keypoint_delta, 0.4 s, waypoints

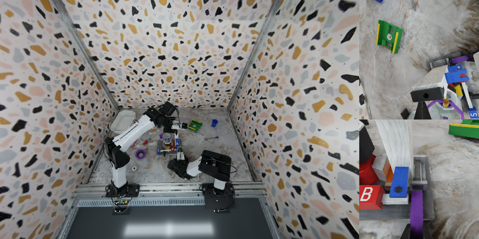R 10 869 371, -7 49 87, 100 -1 8, 13. L -22 651 458, 42 87 25, -18 35 -92, 0. Camera 898, 1 77 64, 100 -1 0

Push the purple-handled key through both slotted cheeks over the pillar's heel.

R500500500513500501487500499 L498511501503499503502498503
